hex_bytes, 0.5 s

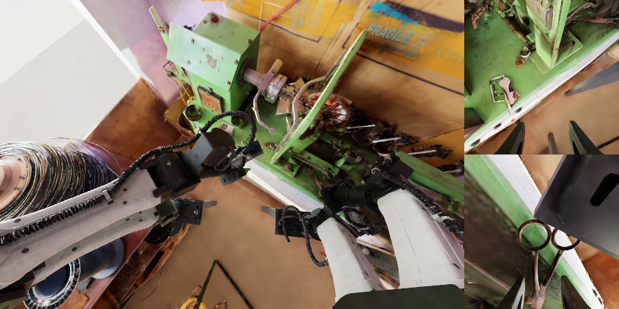R 296 556 14, -6 100 4, -92 -4 -40, 37. L 14 461 109, 62 75 23, 34 1 -94, 45. Camera 666, -5 96 29, 100 5 0

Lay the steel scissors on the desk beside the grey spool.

8047FE7F47F380C802B807F98117FB7EA7F180A839
